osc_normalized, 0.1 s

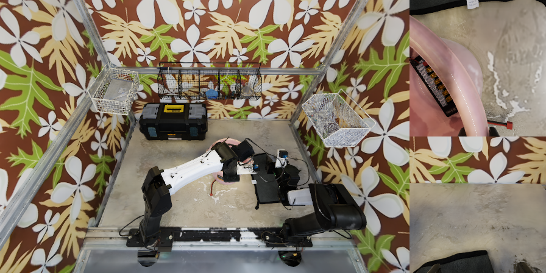R 360 -301 116, 98 -1 -22, 0 -100 1, 55. L 227 -62 179, 18 -23 -96, -98 0 -18, 17. Camera -116 65 882, 63 0 -78, 0 -100 0

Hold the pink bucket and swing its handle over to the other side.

[0.007, 0.032, 0.008, 0.086, 0.032, 0.043, 0.31, 0.003, 0.013, 0.045, 0.008, -0.010, -0.017, 1.00]
